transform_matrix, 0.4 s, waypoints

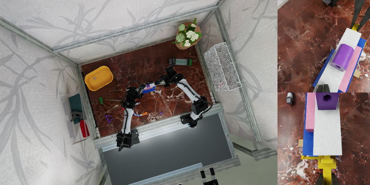R 375 -85 123, 1 62 -79, 100 0 1, 10. L 374 62 159, 39 -67 -63, -87 -49 -1, 0. Camera 285 116 1378, 5 -1 -100, -27 -96 0
right matrix: -0.003 1.000 0.005 0.375 0.788 -0.001 0.616 -0.085 0.616 0.006 -0.788 0.123; gripper: 0.010
left matrix: 0.308 -0.870 0.386 0.374 -0.552 -0.493 -0.673 0.062 0.775 -0.006 -0.631 0.159; gripper: 0.000

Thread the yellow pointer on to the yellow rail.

right matrix: -0.005 1.000 0.007 0.376 0.807 0.000 0.590 -0.083 0.590 0.008 -0.807 0.111; gripper: 0.004
left matrix: 0.316 -0.871 0.375 0.372 -0.549 -0.491 -0.677 0.062 0.774 0.008 -0.634 0.157
